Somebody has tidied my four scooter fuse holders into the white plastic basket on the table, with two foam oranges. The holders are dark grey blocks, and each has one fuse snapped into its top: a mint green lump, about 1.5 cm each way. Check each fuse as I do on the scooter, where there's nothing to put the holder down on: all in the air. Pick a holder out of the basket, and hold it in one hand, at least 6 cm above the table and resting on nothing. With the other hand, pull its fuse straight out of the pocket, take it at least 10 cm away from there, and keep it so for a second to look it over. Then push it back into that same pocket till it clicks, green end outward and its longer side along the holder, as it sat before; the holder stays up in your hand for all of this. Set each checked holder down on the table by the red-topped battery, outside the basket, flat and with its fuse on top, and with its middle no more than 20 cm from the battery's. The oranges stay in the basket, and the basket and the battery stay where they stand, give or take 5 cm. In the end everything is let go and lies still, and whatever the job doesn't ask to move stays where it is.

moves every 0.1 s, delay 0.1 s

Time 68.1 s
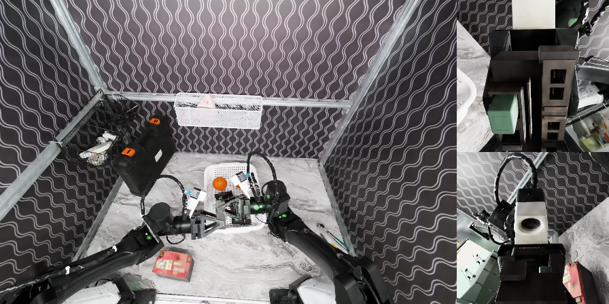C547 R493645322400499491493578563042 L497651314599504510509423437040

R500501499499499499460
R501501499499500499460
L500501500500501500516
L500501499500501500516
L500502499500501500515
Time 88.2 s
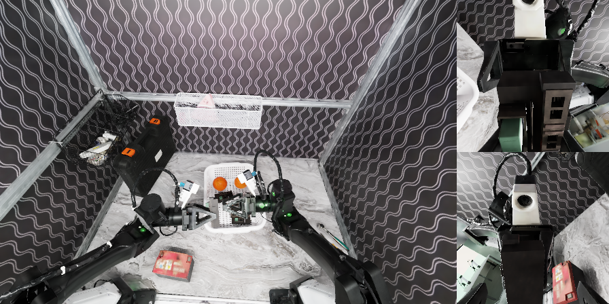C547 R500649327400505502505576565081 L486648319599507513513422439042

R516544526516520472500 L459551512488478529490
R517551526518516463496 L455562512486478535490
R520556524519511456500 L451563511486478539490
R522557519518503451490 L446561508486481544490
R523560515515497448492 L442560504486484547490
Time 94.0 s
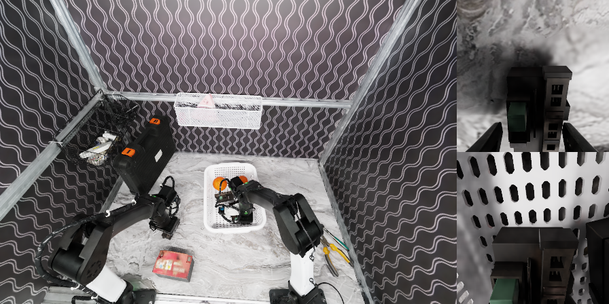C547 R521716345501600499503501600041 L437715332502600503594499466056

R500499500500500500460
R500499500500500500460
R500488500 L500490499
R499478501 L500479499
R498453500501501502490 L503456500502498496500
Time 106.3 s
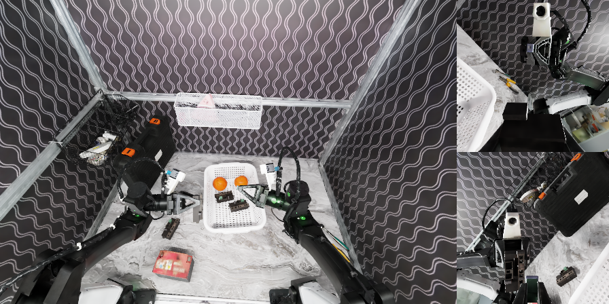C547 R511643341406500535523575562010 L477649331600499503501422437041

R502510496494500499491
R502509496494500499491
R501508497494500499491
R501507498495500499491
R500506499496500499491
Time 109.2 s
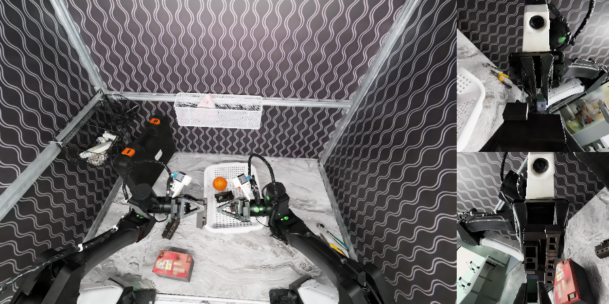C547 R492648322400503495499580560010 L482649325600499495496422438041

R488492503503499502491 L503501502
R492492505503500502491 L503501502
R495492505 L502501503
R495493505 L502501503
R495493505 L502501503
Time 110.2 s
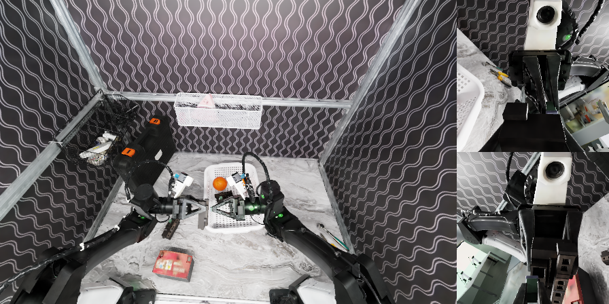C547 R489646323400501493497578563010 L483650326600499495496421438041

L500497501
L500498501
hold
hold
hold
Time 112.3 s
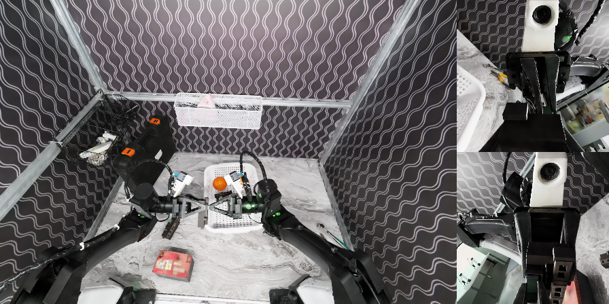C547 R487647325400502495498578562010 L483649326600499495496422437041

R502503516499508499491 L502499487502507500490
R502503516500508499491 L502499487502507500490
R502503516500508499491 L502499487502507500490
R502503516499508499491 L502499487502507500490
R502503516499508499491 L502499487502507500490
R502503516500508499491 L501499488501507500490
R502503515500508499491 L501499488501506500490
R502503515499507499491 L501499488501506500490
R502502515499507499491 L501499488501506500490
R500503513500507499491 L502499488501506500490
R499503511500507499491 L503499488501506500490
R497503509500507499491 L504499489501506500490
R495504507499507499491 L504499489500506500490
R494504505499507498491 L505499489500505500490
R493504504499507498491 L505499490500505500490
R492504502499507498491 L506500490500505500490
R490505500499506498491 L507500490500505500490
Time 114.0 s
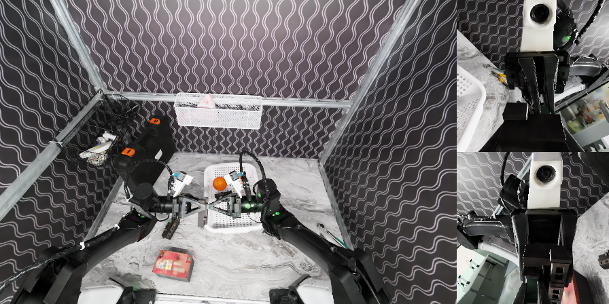C547 R486647325400502496499578562010 L482649327600499496496422437041

R491505500500506498491 L507500490499505500490
R495505501500505498491 L507500490499505500490
R495506501500504499491 L507500490499505500490
R495506501500504499491 L507501490499505500490
R495506501500503499491 L507501490499505501490
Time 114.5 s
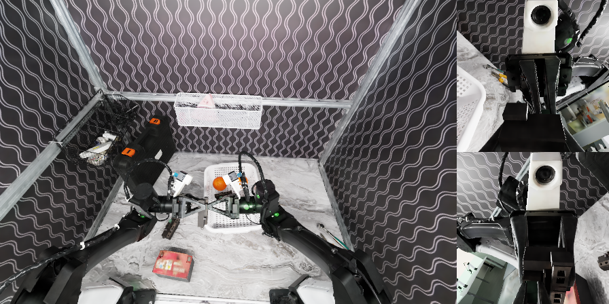C547 R485647325400502498500578562010 L482649327600499496496423437041

R495506501500503499491 L507501490499505501490
R495506500500503499491 L507501490499505501490
R495506500500503499491 L507501489499505500490
R495506500500503499491 L507500489499505500490
R497504500 L505500492499503500490
R498502500500501500491 L503500496500502500490
R499501500 L502500498500501500490
R500500500501500500491 L500500500500500500490
R500500500501500500527
R500500500501500500527
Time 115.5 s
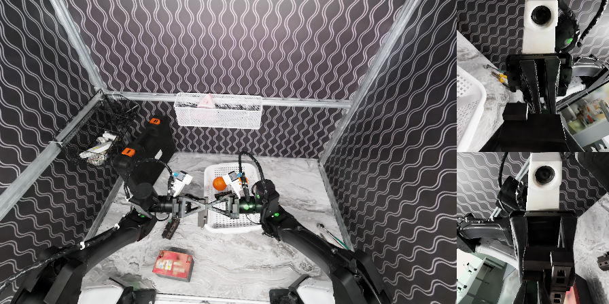C547 R485646326400502499501578562025 L483649326600499494496423437041

R499500498500499500520
R499501495 L500500504
R499501495 L500500504
R500501496 L499500504
R504490503503506507540 L500500504
R507479509505514514540 L500500504
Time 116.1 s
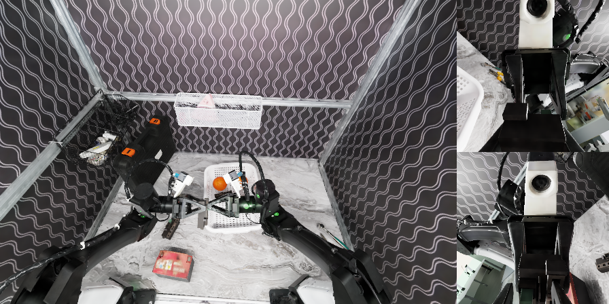C547 R485645327400499502501577564065 L483649326600499494495423437041

R515480508504525523529 L500499502
R521480502503530529509 L499499503
R522485491503531531500 L498500503
R523485489503531532500 L499500503
R515494488503525524500 L499500502
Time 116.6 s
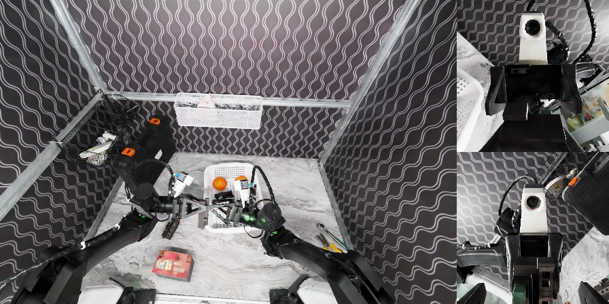C547 R488648325408479531504577563083 L483649326600499493495423436041

R509503490502519517500
R499507494500511508500
R492511494500505502500
R488506495501501499500
R484506495501498497500
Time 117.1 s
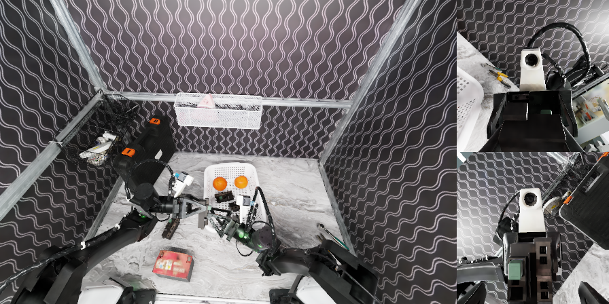C547 R485654322415472544505579561083 L483649326600499493495423436041

R484500494501497499500
R486499492501496500500
R491501493501496499500
R496501494
R499498495
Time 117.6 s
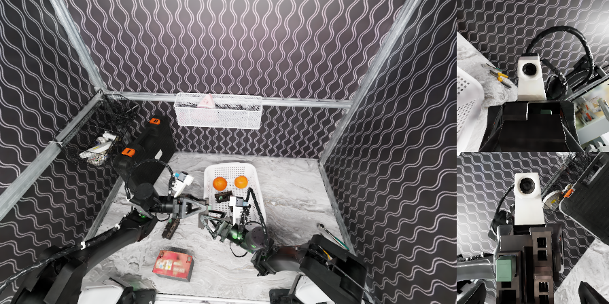C547 R480654322413472542504579561083 L483649326600499494495423436041

R499499495
R499499495
R499499495
R499499496
R499499496
R499499496
R500499497
R500499498
hold
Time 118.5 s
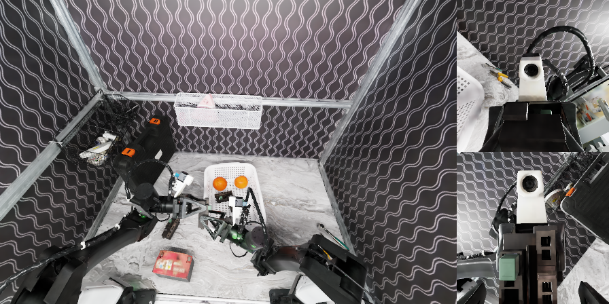C547 R480654321413473540504579562083 L483649326600499494495423437041

hold
hold
R501499499500500500460
R501499499500500500460
R501499500500500500460
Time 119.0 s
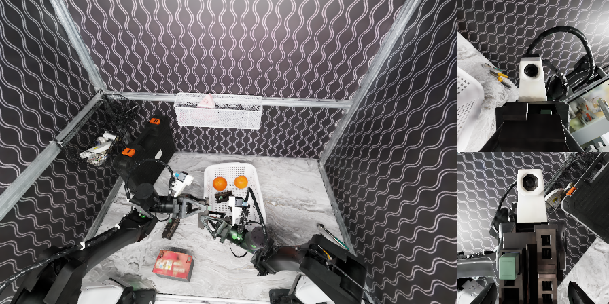C547 R480654321413472540503579562043 L483649326600499494495423437041

R501499500500501500460
R501500500500501500460
R501500500500501500460
R501500500500500500460
L500500500500500500518
L500500500500500500518
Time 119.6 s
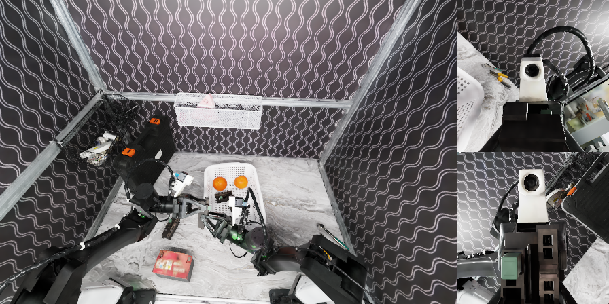C547 R480654321413472540503578562042 L483649326600499494495423436041

L500500500500500500516
hold
R500502501
hold
R509503500499501497490 L492501502500500500524
R518505500499501495490 L485501503500499501524
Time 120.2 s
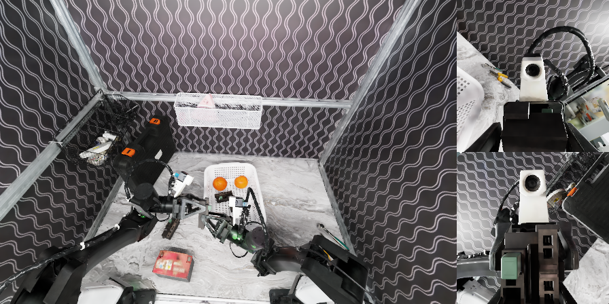C547 R481654320412473540504579562042 L482649327600499496496423436075

R517513496500502486490 L491501514501494504513
R510520495502502478490 L502502521502491507500
R502534491502501470490 L515507529503488512500
R499547491501501464490 L523513534503486516500
R497555488501499459490 L528527534503487523500
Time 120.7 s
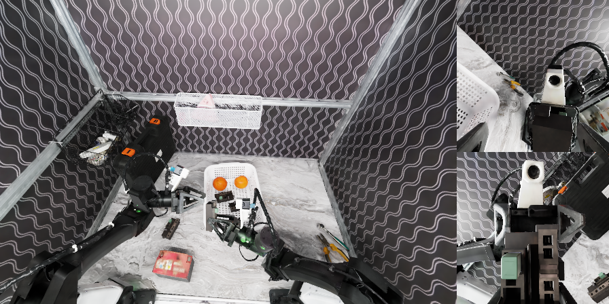C547 R487658316409493541524572565042 L484645336599507509511429431081

R499554487502498456490 L528540535503487529500
R503551486505495454490 L526552534504490536491
R506551484507493452490 L524558531505493541491
R509554482508490450490 L522562528506498544488
R512555480509487448490 L519565525507502547492
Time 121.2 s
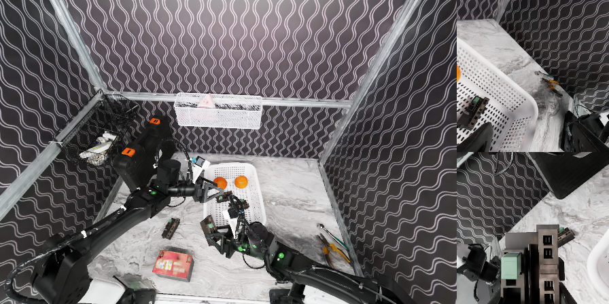C547 R486673309414539533550547573042 L498656349588542521543449426068

R514554481510483448490 L516567522507507547489
R516554482511481449490 L514567519506511548493
R518559482510478451490 L511567514505515546495
R519564482510476454490 L508566510504517545500
R516568489508482465490 L503564503502519542500
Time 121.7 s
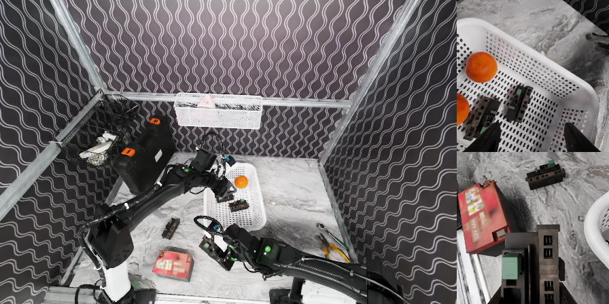C547 R490695301443580519545510589042 L508674360560577520549485414058

R512568494506487477490 L499561499500519539500
R508556500504494489490 L495556494498518534500
R503544502503497496490 L492552491497517530500
R495526504503499501490 L491545488496515526500
R490516506504500503490 L492540488496513522500
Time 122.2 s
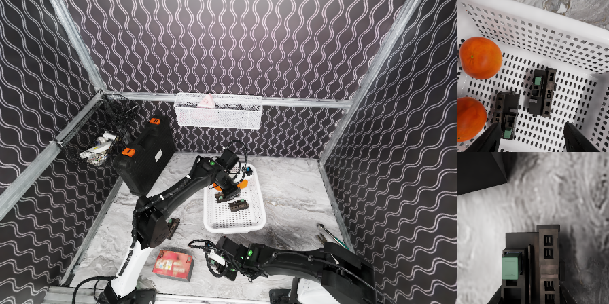C547 R495714298457589516537502593042 L510687363536592516535503406058

R491511506503500503490 L493535487496511518500
R494510504 L493532487495510516500
R497507503 L494526488495507512500
R498505502 L496521490495505509500
R499504502 L496518488495503507500
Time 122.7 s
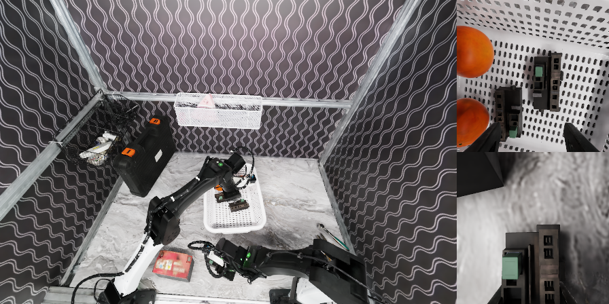C547 R493717300453587518537501593042 L509693363525596515525508404058

R500505501 L498516489495502505500
R501506501 L499517490495502504500
R501506501 L499517489495501504500
R502505501 L499516490495501504500
R501503501 L499515492495501503500
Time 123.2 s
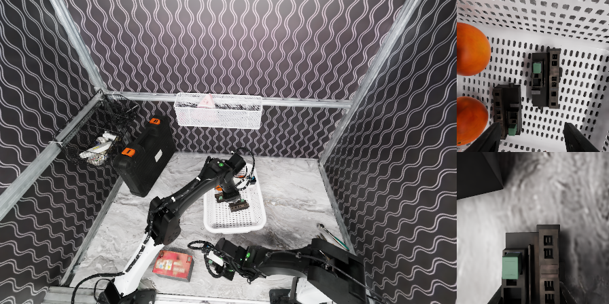C547 R492717300453587518537501593042 L509694361523596513523508403058

R501503501 L498511496497500502500
R501503500 L499504499
R501503500 L500498500
R502503501 L501495502
R502503501 L501494502
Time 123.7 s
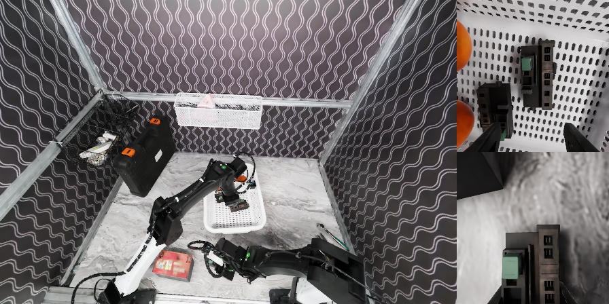C547 R492717300453587518537501593042 L508698359519598509523505403058

R502503500 L501494502
R501503500 L502494501
R501503501 L502494500
R502503500 L501494500
R502503500 L501494501
R502503500 L501495500
R501503501 L501494500
R502503501 L501494500
R501503500 L501495500
R502503500 L501495500
R502503500 L500497500
R501503500
R502503500
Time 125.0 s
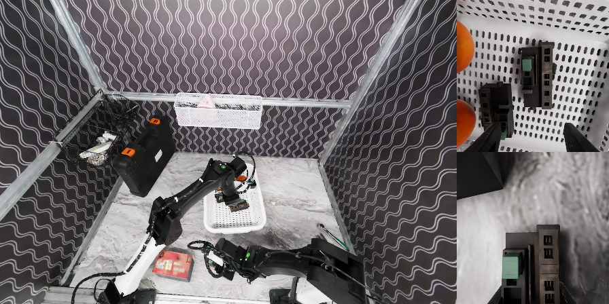C547 R492717300453587518537501593042 L508697360521597510523505403058

R502503500
R502503500 L500502500
R502503500
R501500501 L500509498498499502500
R500498502501500500490 L501517496497498503500
R500498501 L502526496496498503500
R500498501 L502535496495498504500
R500498502501500500516 L501541496493498507500
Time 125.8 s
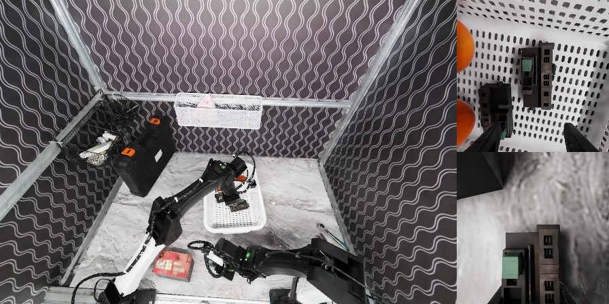C547 R492717300453587518537501593042 L509699359520598509524504403058

R500498501501500500516 L501545498492499508500
R500496501501500500515 L500546498493499507500
R500495500 L496545495493499507500
R500495500 L496538495495499505500
R500495499 L500535499497499504500
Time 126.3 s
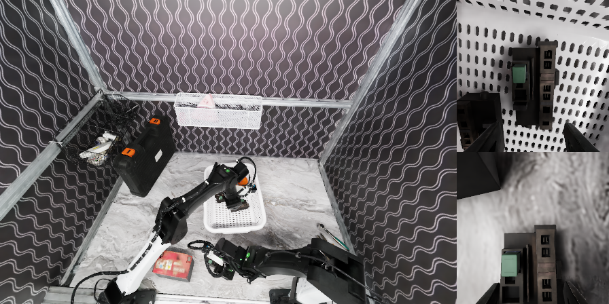C547 R492717300454586519537499593057 L509708359516599505525501403058

R499496499 L500534499497499503500
R499496499 L500530499498500503500
R499496499 L499527498497500503500
R499496499 L499521498497500503500
R499495499 L499518498498500503500
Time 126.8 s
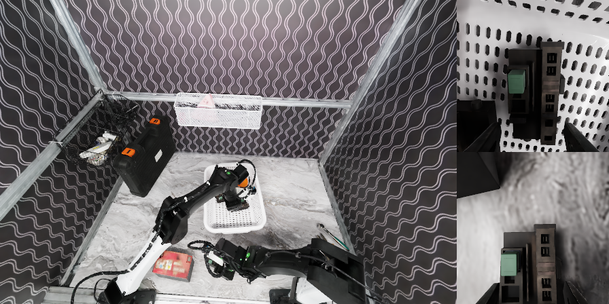C547 R493717300454587519537499593057 L509711359516599505525501403058

R498495500 L499518498498500503500
R498497500 L499518498498500503500
L499518497498500503500
L499518497497500503500
L498518497497500503500
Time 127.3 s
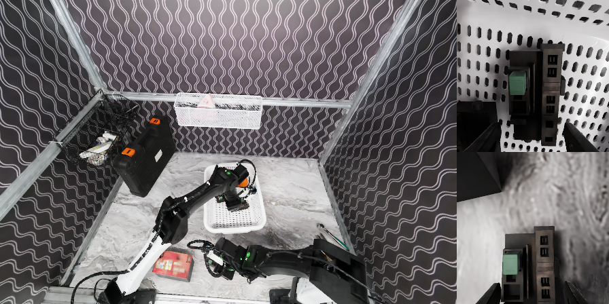C547 R492716301453586519537499593057 L510713359515599505525501403058

L498515498498500503500
L499506499
L500497500
L500496501
L499496501
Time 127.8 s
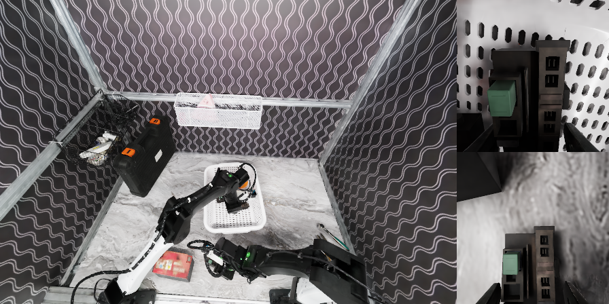C547 R492716301453586519537499593057 L509717359513599503524500403058

L499496502
L499496502
L499496501
L500496501
L500497501
L500497501
L500497501
L500497501
L500497501
L500497501
L500498500
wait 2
L500499500500500500460
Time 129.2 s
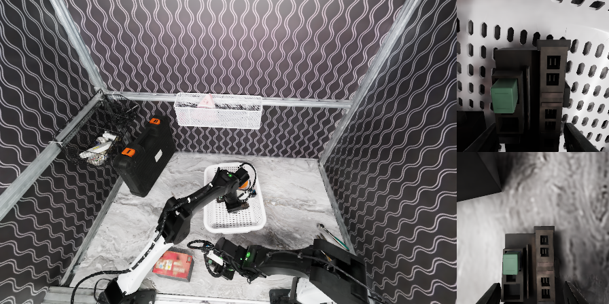C547 R492716301453586519537499593057 L509716359513599503524500403058

L500498500500500500460
L500499500500500500460
L500499500500500500460
L500499500500500500460
R500492500 L501488500501500498490
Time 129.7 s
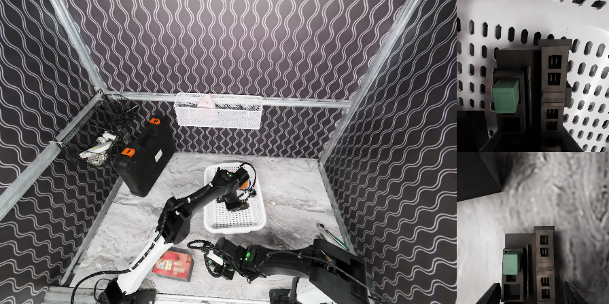C547 R492716301454587519537499593057 L509716359513599503525500403041

R499483500 L501478501503500497490
R500463501499501501500 L501454502505498493490
R500445502498502503500 L501432503508497490490
R506434511493508509500 L497427506510491484490
R513436517486513513500 L492433507510485479490
R522445522480518518500 L485450507508480475490
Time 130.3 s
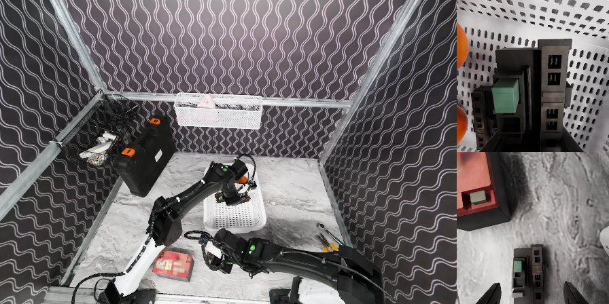C547 R490694306445580522542504591057 L507695357523597512531505405041

R522450520477518522500 L486461512509477471490
R519450517476516528510 L489467511509475467490
R515445517477515532510 L493466508509475463490
R512440516479511537512 L497460502509475458490
R510435515482508540507 L499454498509476453490
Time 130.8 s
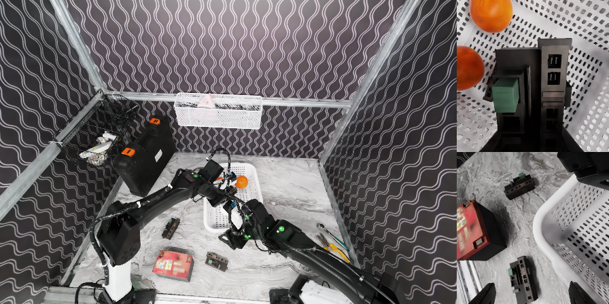C547 R501676319427564524558540571070 L494686354544586527560495420041

R507430514485503543511 L504448490507480449490
R506429511487498545507 L508444484507483447490
R502435504490490542505 L516440475504490445490
R500443498492483538500 L521437467503495444490
R497454491495479530500 L526436460501502446490
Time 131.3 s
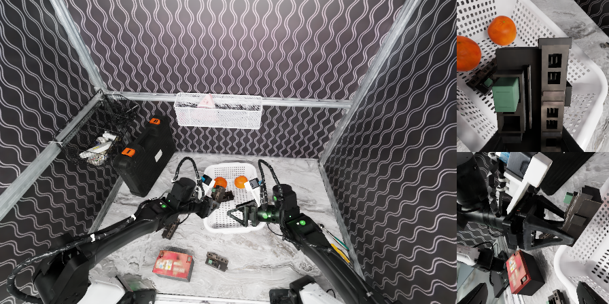C547 R506654328406525523534573560081 L489675342573554542566459438041

R497464488497477524500 L528436452500508448490
R497474484499478518500 L524439453500512454490
R498480483501480514500 L519442454499513459490
R500486484502483509500 L513448460500513466490
R501490486502486507500 L509453462501513471490
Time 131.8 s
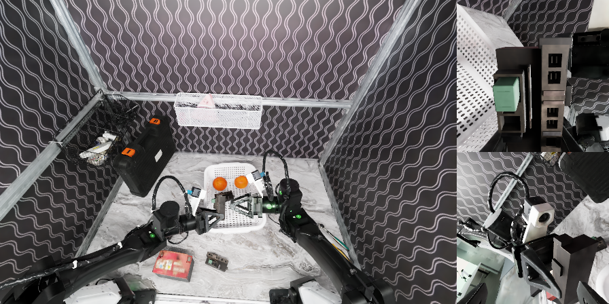C547 R504646327400503501503579562081 L496662323593517531534428440041

R502493488502489505500 L505461469502511477490
R502497490501491503500 L503468473502509481490
R503499492500493502500 L502475483503507486490
R503500495500496501500 L501480490504504490490
R503501496 L501484494505503492490
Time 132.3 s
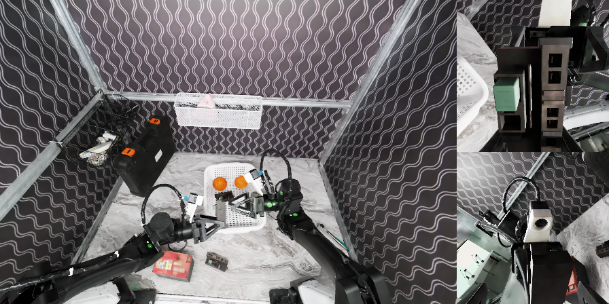C547 R503644324400498491493577564081 L497655315597502523515421441041

R503502497 L501487496505502494490
R502503498 L501489496505502495490
R502503498 L501491496505502496490
R501502498 L501492496505502496490
L501494497504501497490
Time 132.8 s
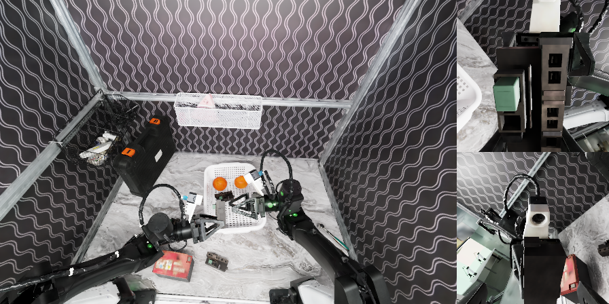C547 R504645324401498490492578563081 L497653314598498522512421439041

L500496499503501498490
hold
L500502501
L500503501
L500503501
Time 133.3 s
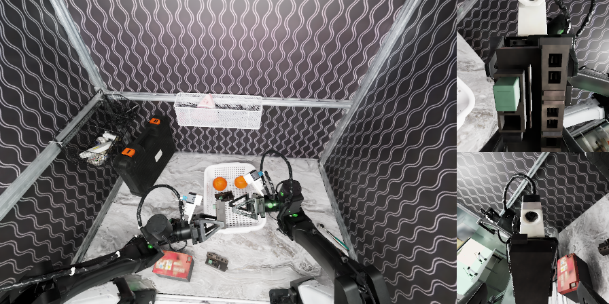C547 R504645324401498490492578562081 L497652313598495520509423437041

L500502502
L500502502
hold
hold
hold
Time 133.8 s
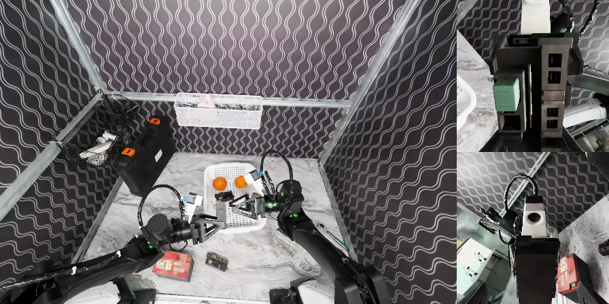C547 R504644323401498490492578563081 L497652314598495520509423437041

hold
R494501505499503500500
R487503509499506499500
R481503507499505499500
R476503505499504499500
R477501504500502500500
R478500504
R483498502500500500500
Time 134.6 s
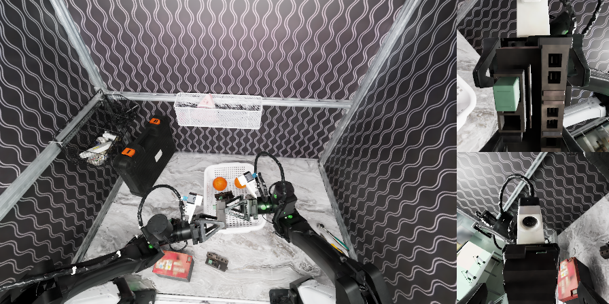C547 R496646323400499492494579561081 L497652314598495520509423437041

R487495499501498500500
R491494501
R493495503
R494497504
R495498504
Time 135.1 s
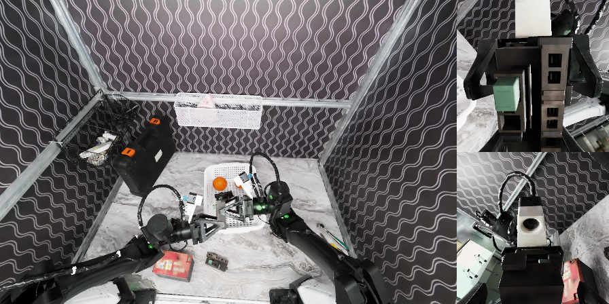C547 R495646322400499490493579561081 L497652314598495520509423437041

R495497503
R495497503
R496498503
R498500502
hold
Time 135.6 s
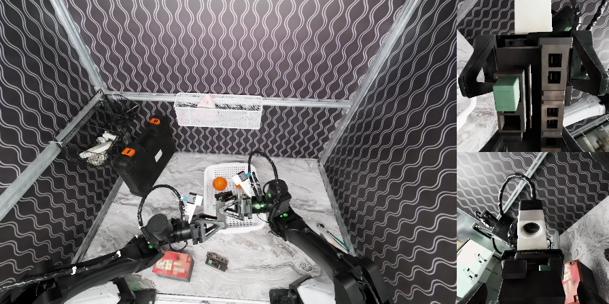C547 R494645323401499490493579561081 L497652314598495520509423437041

hold
hold
R500499500500500501460
R500500500500500501460
R500499500500500501460
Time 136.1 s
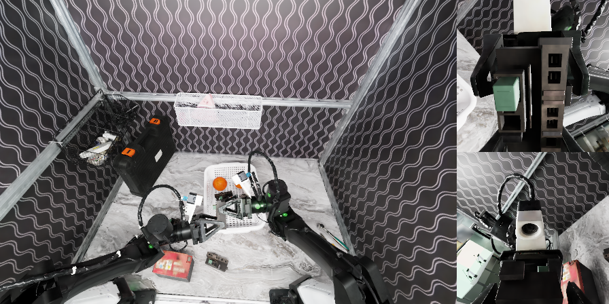C547 R494645323400499490493578562042 L497652314598496520510423437041

R500500500500500500460
R500500500500500500460
R500500500500500500460
R500500500500500500460
L500498500500500500516
L500499499500500500516
